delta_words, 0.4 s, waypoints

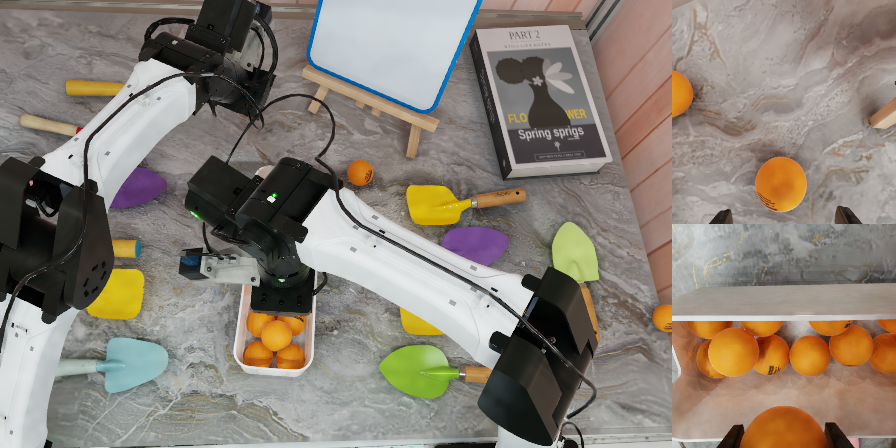R 2 727 218, 2 100 0, 4 0 100, 39. L -64 778 544, 22 84 49, 91 -1 -40, 54. Camera 856, 8 92 39, 100 -9 0

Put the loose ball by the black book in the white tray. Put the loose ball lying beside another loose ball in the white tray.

R left 2 down 30 away 4 tipaway 0 close 4 L down 31 away 6 tipaway 0 open 1
